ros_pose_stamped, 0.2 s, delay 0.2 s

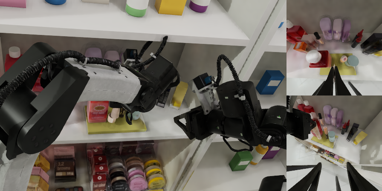R 237 -139 167, 74 32 -59, 41 -91 1, 59. L 350 14 147, 79 4 -61, 1 -100 -4, 4. Camera -250 209 703, 69 -30 -66, -22 -95 21
right_pose: {position: {x: 0.2366, y: -0.1388, z: 0.1670}, orientation: {x: -0.871, y: -0.190, z: -0.444, w: 0.090}}
right_gripper: {position: 0.0592}
left_pose: {position: {x: 0.3503, y: 0.0137, z: 0.1466}, orientation: {x: -0.898, y: 0.004, z: -0.439, w: 0.023}}
left_gripper: {position: 0.0036}

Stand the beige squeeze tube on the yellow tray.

right_pose: {position: {x: 0.2366, y: -0.1389, z: 0.1668}, orientation: {x: -0.872, y: -0.190, z: -0.443, w: 0.089}}
right_gripper: {position: 0.0597}
left_pose: {position: {x: 0.3875, y: 0.0035, z: 0.1392}, orientation: {x: -0.895, y: 0.001, z: -0.446, w: -0.003}}
left_gripper: {position: 0.0000}
